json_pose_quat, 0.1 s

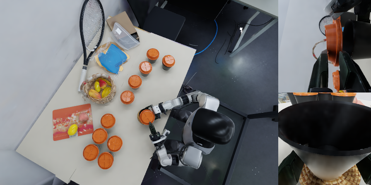R 272 29 35, 66 73 -19, 74 -68 -3, 68. L 228 64 122, 71 -71 6, 4 -4 -100, 14. Camera 277 126 955, 11 -24 -96, -91 -41 0
{"right": {"position": [0.272, 0.029, 0.035], "rotation": [0.265, -0.711, -0.302, -0.577], "gripper": 0.068}, "left": {"position": [0.228, 0.064, 0.122], "rotation": [0.280, -0.262, 0.634, -0.672], "gripper": 0.014}}

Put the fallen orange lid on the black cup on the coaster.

{"right": {"position": [0.276, 0.025, 0.037], "rotation": [0.263, -0.712, -0.300, -0.578], "gripper": 0.059}, "left": {"position": [0.230, 0.067, 0.126], "rotation": [0.278, -0.270, 0.641, -0.663], "gripper": 0.000}}
